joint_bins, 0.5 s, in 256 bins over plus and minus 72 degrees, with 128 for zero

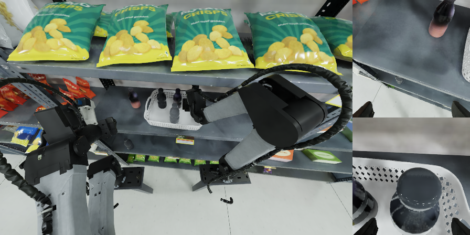R joints 26 92 31 25 27 15, 378 -131 84, 85 -9 -51, -9 -100 4, 81. L joints 24 18 30 -52 11 5, 177 274 165, 76 14 -64, 22 -97 6, 82. Camera -85 -2 561, 59 -4 -81, -4 -100 2

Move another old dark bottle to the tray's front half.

111 68 108 83 103 114 223 70 171 121 178 100 106 222
